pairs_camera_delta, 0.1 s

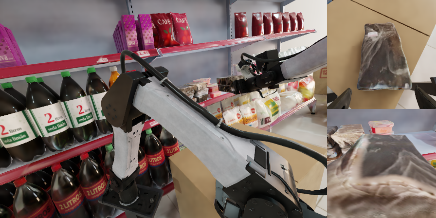R 371 -105 668, -15 4 99, 96 -23 16, 70. L 215 224 336, 47 34 81, 87 -2 -50, 92. Camera 827, -18 -94 -30

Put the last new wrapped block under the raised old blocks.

R: rotation rx=+0.2 ry=+0.0 rz=+0.1 grip=-40 | L: position x=+1 y=+3 z=+22 rotation rx=+0.9 ry=-0.3 rz=+1.4 grip=+1
